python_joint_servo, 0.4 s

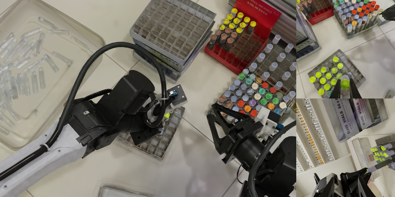R joints -15 65 29 13 -60 88, 313 -142 212, 65 73 -19, -35 7 -94, 35. L joints -35 84 61 -30 11 17, 300 -29 158, 39 -49 -78, -81 -58 -3, 13. Camera 52 -58 970, 33 7 -94, 22 -98 0
right.servo_j([-0.254, 1.137, 0.503, 0.226, -1.050, 1.528])
right.gripper.move(0.035)
left.servo_j([-0.605, 1.467, 1.058, -0.520, 0.193, 0.297])
left.gripper.move(0.013)

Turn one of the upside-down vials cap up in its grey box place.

right.gripper.move(0.036)
left.servo_j([-0.600, 1.537, 1.056, -0.496, 0.203, 0.295])
left.gripper.move(0.000)
